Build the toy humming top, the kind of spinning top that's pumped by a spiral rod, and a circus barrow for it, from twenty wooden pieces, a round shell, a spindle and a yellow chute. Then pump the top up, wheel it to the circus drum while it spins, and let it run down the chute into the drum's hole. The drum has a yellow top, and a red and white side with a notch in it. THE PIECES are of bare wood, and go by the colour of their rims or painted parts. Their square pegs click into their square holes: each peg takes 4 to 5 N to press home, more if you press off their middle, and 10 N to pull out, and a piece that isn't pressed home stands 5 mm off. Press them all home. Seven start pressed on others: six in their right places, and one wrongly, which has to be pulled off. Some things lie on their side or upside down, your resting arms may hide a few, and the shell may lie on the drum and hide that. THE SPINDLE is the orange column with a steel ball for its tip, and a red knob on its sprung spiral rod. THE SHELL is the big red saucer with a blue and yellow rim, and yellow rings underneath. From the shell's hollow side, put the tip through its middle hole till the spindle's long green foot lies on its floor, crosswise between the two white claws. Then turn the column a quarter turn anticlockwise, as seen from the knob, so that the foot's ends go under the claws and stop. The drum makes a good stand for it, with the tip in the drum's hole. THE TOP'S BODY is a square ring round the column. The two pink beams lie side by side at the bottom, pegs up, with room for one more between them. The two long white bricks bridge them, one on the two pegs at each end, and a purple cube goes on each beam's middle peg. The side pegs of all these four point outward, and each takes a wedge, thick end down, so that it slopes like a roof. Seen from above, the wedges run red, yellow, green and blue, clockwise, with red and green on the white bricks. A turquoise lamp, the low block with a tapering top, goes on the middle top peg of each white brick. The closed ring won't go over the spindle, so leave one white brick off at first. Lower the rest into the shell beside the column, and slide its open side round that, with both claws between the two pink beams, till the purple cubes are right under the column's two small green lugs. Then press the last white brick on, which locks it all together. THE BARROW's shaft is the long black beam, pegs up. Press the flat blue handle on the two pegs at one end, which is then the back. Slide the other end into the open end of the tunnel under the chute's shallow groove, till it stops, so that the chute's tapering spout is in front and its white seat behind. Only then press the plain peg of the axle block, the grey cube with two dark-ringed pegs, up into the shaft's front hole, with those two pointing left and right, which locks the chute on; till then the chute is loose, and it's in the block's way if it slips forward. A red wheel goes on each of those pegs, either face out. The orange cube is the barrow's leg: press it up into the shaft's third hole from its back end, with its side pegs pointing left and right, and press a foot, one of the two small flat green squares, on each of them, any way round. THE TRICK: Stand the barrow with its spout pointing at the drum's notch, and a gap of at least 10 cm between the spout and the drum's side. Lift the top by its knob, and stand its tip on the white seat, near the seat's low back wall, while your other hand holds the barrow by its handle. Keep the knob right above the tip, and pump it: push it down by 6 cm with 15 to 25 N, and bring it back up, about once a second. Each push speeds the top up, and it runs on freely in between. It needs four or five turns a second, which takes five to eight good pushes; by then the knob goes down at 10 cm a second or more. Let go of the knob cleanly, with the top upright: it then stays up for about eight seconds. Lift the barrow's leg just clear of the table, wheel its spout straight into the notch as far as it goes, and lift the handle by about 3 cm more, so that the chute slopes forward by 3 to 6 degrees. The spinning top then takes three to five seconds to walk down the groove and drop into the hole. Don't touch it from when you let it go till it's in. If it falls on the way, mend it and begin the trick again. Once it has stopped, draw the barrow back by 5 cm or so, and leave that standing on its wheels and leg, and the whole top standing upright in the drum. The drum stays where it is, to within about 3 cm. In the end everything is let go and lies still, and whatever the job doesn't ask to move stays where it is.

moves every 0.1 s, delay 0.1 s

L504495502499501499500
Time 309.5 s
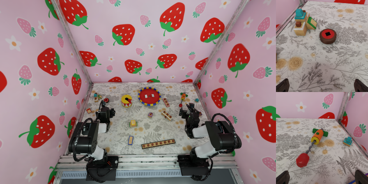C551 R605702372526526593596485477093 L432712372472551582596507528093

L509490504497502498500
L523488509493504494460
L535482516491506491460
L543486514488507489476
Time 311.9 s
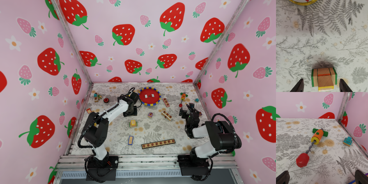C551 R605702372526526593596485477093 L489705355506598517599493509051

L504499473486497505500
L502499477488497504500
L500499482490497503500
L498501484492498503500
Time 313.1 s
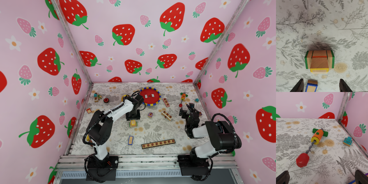C551 R605702372526526593596485477093 L493707346502600503599498511051

L497500493496499503500
L497500493496499502500
L497500494497499502500
L498499496
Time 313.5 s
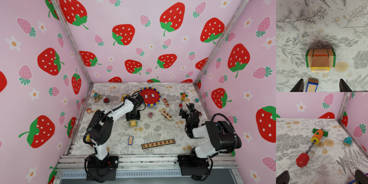C551 R605702372526526593596485477093 L492707345501600501599499512051

L499499498
hold
hold
hold
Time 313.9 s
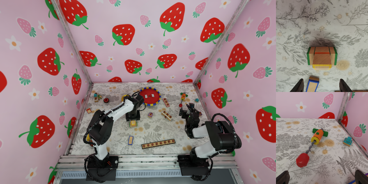C551 R605702372526526593596485477093 L492707345500600500599500512051

hold
L500510500
L501518499502500500500
L501519499
L500522499
L500519502
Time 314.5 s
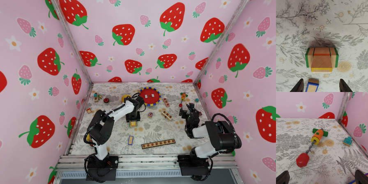C551 R605702372526526593596485477093 L492710344500600500599500512051

L499519503
L498518502
L499515502
L498514501
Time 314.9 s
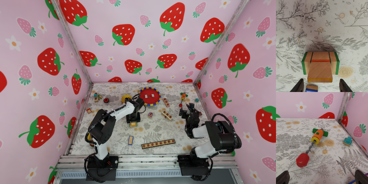C551 R605702372526526593596485477093 L493714344500600500599500512051

L498514501
L497515500
L497514500
L497511500
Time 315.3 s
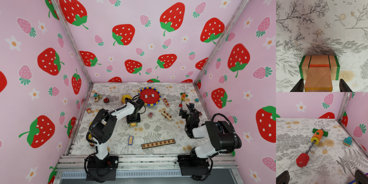C551 R605702372526526593596485477093 L493717345501600500599499512051

L497507500
L497506500
L497506499
L496506499
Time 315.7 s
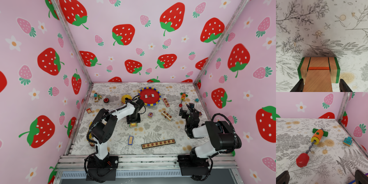C551 R605702372526526593596485477093 L493718345501600501599499512051

L496505499
L498502501
L499500502
hold
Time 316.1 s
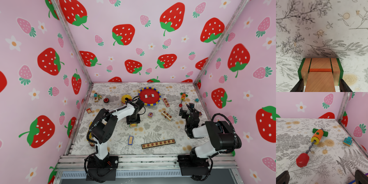C551 R605702372526526593596485477093 L492719344500600501599500512051

hold
hold
hold
L500500500500500500460
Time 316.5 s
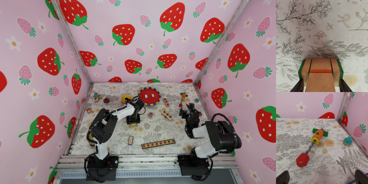C551 R605702372526526593596485477093 L492719344500600501599500512051

L499500500500500500460
R492498503501496500500 L499500500500500499468
R483496507501491501500 L500500500500500499470
R471492511502484502500 L500493499500500499470
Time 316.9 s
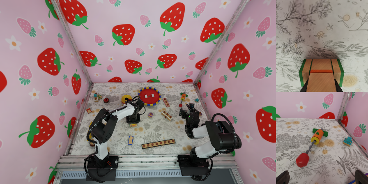C551 R605702372526526593596485477093 L492719345500600501599500512031

R461488515503479502500 L501486499500500499470
R453483517505476502500 L505483500498501495490
R449479517506474502500 L509481501497502491490
R448479514506473502500 L516477503497503484490
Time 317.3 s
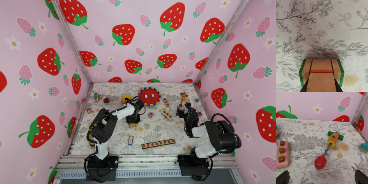C551 R595701375508525597599488495093 L492719344500600500599500512031

R448479511506473502500 L520474505496504478490
R448478507506473502500 L524469507497505474490
R447478504505472502500 L528464509498506471490
R448478501505472501460 L530459510500507469490
